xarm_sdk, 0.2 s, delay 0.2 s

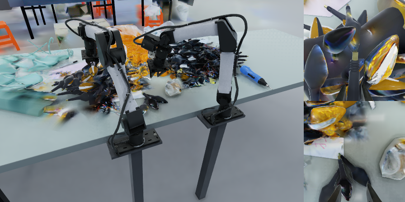R 286 21 141, 36 6 -93, 0 -100 -7, 34. L 505 299 150, 38 -1 -93, -9 -100 -3, 20. Camera -594 414 678, 74 -32 -59, -39 -92 1
right.set_servo_cartesian([286.2, 20.9, 140.8, -175.7, -20.9, -1.8])
right.set_gripper_position(319)
left.set_servo_cartesian([505.4, 299.5, 150.4, -178.3, -22.1, -5.8])
left.set_gripper_position(188)

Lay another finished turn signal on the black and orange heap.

right.set_servo_cartesian([275.8, 46.0, 111.4, -179.6, -19.6, 6.3])
right.set_gripper_position(321)
left.set_servo_cartesian([530.9, 321.7, 156.4, -178.3, -25.9, -3.6])
left.set_gripper_position(0)
